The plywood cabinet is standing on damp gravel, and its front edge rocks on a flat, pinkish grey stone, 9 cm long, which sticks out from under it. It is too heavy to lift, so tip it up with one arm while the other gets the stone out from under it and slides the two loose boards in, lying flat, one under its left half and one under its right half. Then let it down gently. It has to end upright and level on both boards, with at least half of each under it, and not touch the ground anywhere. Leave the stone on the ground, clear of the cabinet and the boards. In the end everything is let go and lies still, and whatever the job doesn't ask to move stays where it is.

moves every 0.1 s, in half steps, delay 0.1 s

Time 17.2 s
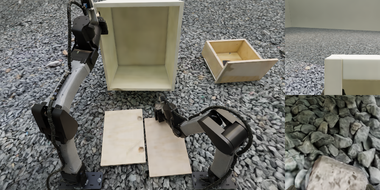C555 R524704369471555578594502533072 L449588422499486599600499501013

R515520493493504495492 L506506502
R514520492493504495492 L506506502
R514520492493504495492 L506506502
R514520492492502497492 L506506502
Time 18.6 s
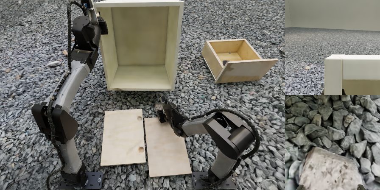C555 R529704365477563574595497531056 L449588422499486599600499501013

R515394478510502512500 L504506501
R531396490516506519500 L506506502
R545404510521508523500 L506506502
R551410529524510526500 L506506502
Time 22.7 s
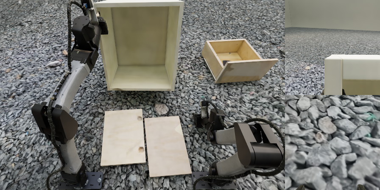C555 R581707360492559580599498512064 L449588422499486599600499501013

R492428504504500506510 L505504510
R465428513506496507500 L506504513
R443424534514494509500 L503502514496502500490
R417418540516492510509 L503502516
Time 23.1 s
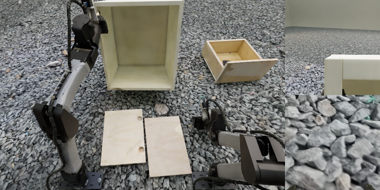C555 R578707354491570571599499514074 L449588423499487599600499501013

R408416541517494513509 L505502517
R416414542518498515505 L503502514496502500490
R415410545518502515506 L503502516
R412406548520504516506 L503502516
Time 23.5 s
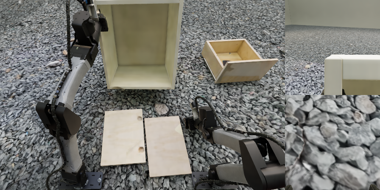C555 R566707352488576564598498521085 L449587426499489599600499501013

R411404550522502517500 L503502514496502500490
R408402553525504520505 L505502515
R390406549521500523505 L505502515
R394410550523496530500 L503504510
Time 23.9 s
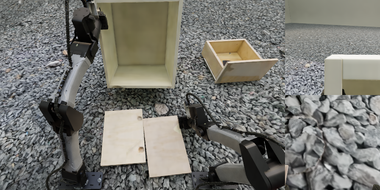C555 R561704352498579561598489518091 L449587428499491600600499501013

R379414549525490537500 L504504508
R368420541522488540500 L504504508497502501490
R371422542523486542500 L504504508
R376426542523484547500 L504504506
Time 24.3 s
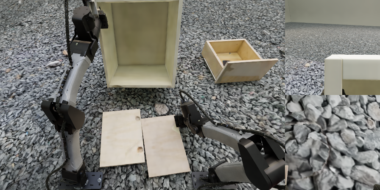C555 R557701353505580560597482516091 L449586429499491600600499501013

R369426537520482550500 L502504505
R372426536520480550500 L503504503
R374428537522478551500 L503504503
R364428533521478553500 L505504504
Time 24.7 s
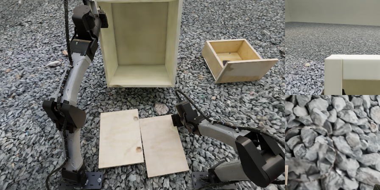C555 R555701353507580560597480515091 L449586429499492600600499501013

R366428534519478552500 L505506504
R366430534519476554500 L503504503
R373432532520476556500 L503506503
R363432530518476556500 L503504503
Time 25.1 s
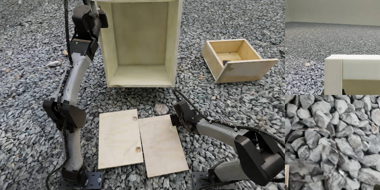C555 R554700354508579560597479515091 L449586429499492600600499501013

R363432530518476556500 L505504504
R365432531518474556500 L503504503
R369436531519474558500 L505504504
R374436530518476556500 L503504503
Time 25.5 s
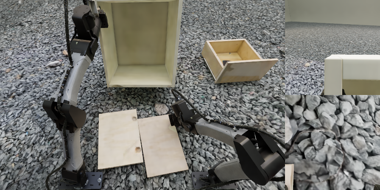C555 R548700353502581559596483520092 L449586429499492600600499501013

R394432538521486548500 L505504504
R400428540521490542500 L503504503
R402426541522492540500 L503504503
R409426543522494538500 L503504503
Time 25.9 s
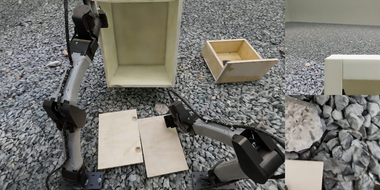C555 R542700352495582557596488526092 L449586429499492600600499501013

R418424544523498536500 L504504501
R419422545524498534500 L504504501
R419422545524498534500 L503504503
R428422546525500535500 L503504503
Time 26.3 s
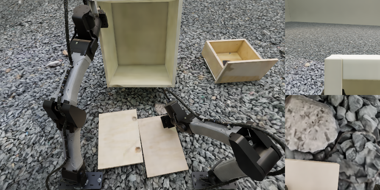C555 R538700351493583555595489528092 L449586429499492600600499501013

R434422546525502537500 L504504501
R438422547525502537500 L504504501
R438422547525502535500 L503504503
R438422547527502536500 L503504503
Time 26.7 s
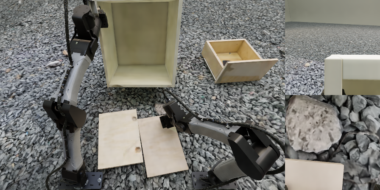C555 R537700351494583555595489528092 L449586429499492600600499501013

R438422547527500536500 L503504503
R443426545526500533500 L504504501
R454434543525502531500 L503504503
R466444534521502523500 L503504503
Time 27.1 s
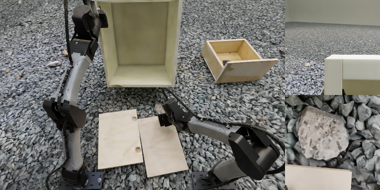C555 R533696354487580558596496527092 L449586429499492600600499501013

R478458526517500517500 L501504503
R484470520513500511500 L501504503
R491482514509500505500 L501504503
R497492508 L504504501
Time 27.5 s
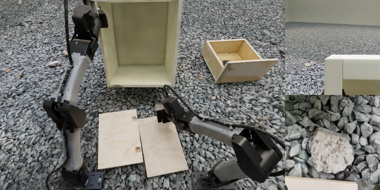C555 R530692357482575563596501527092 L449586429499492600600499501013

R500498504 L504504501
L504504501
L501504503
L503504503
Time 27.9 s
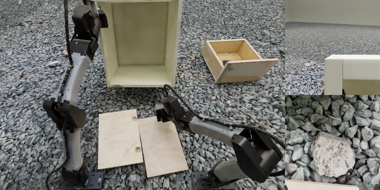C555 R529691357481574564596501527092 L449586429499492600600499501013

R503502499 L504504501
L504504501
R503502499 L501504503
R503502499 L501504503
R503504499 L501504503
R503504499 L504504501
R501516526503504503500 L504504501
R498530552506508507500 L504504501
R493552559504508506500 L501504503
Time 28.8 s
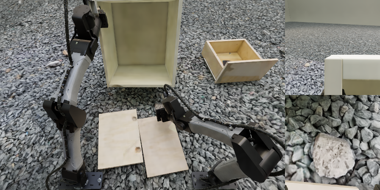C555 R529692359481573565597502526092 L449586429499492600600499501013

R493562555501508503500 L501504503
R491544537 L501504503
R489532534502502505500 L502504501
R492526533 L501504503
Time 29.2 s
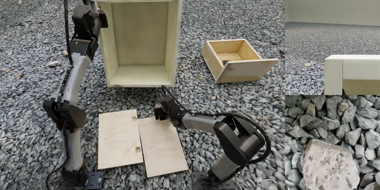C555 R528701365483574565597501524092 L449586429499492600600499501013

R494524528 L502504501
R498530518497500501500 L504504501
R499528515 L504504501
R499528515 L501504503
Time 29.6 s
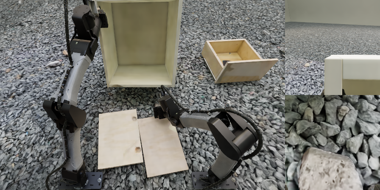C555 R527703368484574566597501522092 L449586429499492600600499501013

R502530511496500500500 L501504503
R499528504496498500500 L501504503
R494524498496496499500 L502504501
R492524493496496499500 L502504501
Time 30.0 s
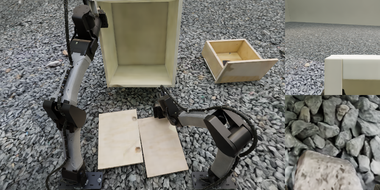C555 R527706369485574565598501522092 L449586429499492600600499501013

R492522493 L502504501
R496522494 L502504501
R497520497 L501504503
R499518497 L502504501
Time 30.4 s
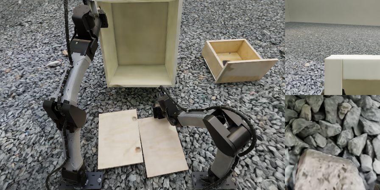C555 R527706369485575565597501522092 L449586429499492600600499501013

R499518497 L502504501
R499518497 L502504501
R500518496 L502504501
R500518494 L502504501
R502518490494498498500 L502504501
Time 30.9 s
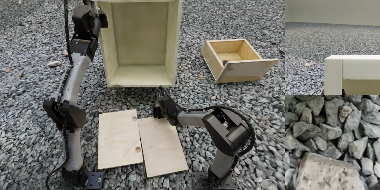C555 R526706370484573566597501522092 L449586429499492600600499501013

R502518488492498497500 L502504501
R504518489492498497500 L502504501
R504516489492498497500 L502504501
R504516489492498497500 L502504501
R504516489492498497495 L502504501
R504516489492498497495 L502504501
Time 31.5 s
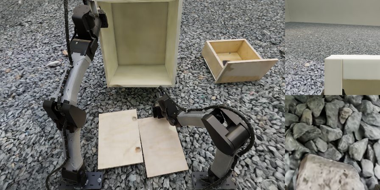C555 R526706370484573567597500523091 L449586429499492600600499501013

R504516489492500497492 L502504501
R507516488494500498492 L502504501
R507516488494500498492 L502504501
R506514489494500498492 L501504503
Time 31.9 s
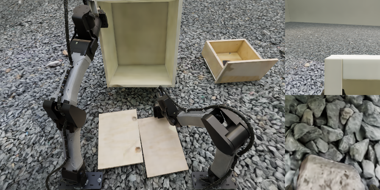C555 R526706370484573566597500523080 L449586429499492600600499501013

R507514488494500498492 L502504501
R504512489494500498492 L501504503
R504512489494500498495 L501504503
R504512489494500498495 L502504501
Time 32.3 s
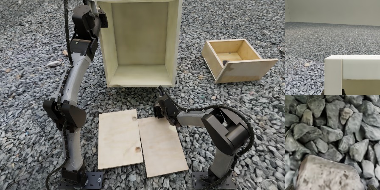C555 R526706370484573566597500523078 L449586429499492600600499501013

R504512489494500498506 L502504501
R504512489 L502504501
R504512489 L502504501
R504512489 L501504503
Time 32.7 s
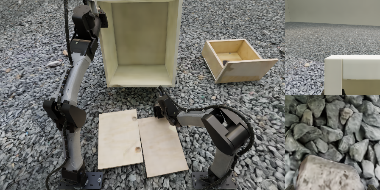C555 R526706370484573566597500523078 L449586429499492600600499501013

R504512489 L501504503
R504512489 L501504503
R504512489 L502504501
R504512489 L502504501
R504512489 L502504501
R504512489 L502504501
R504512489 L501504503
R504512489 L502504501
R504512489 L502504501
R503496491502500501500 L502504501
R505478493510500502500 L501504503
R505460491518500504500 L501504503
R509442488526500505500 L502504501
R516418487528502506500 L501504503
R519396490531502507500 L502504501
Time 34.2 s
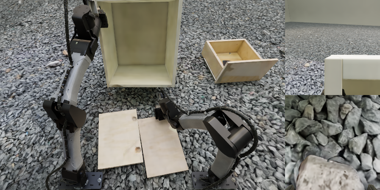C555 R528706366483571568597501524078 L449586429499492600600499501013

R535388487525502507500 L501504503
R545378493523502506500 L502504501
R540378506524502509500 L502504501
R547390505526508510500 L502504501
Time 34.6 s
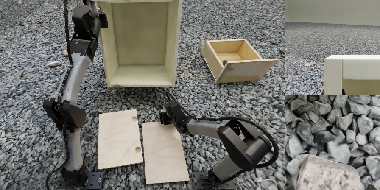C555 R536701358484574565597500525078 L449586429499492600600499501013

R552404498527510508500 L501504503
R560410494527514508500 L501504503
R564408505531516509500 L501504503
R567408514534516511500 L502504501
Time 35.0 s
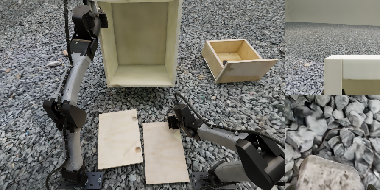C555 R547701349488579561598499521078 L449586429499492600600499501013

R570416517535516509500 L501504503
R545418529536512507500 L502504501
R544420536536508507500 L501504503
R551424540536508507500 L501504503
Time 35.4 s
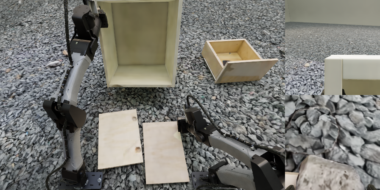C555 R557701344492580559599500514078 L449586429499492600600499501013

R570426536536510507500 L501504503
R572436537535510502500 L502504501
R562444540536506501500 L502504501
R545444544537502499500 L501504503
